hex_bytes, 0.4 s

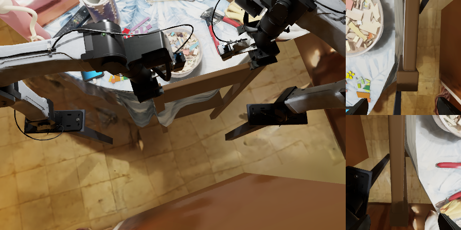R 221 630 311, -6 100 -3, -30 1 95, 80. L -56 631 228, 25 97 7, 32 -1 -95, 80. Camera 830, 0 98 21, 100 0 0

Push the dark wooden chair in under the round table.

done
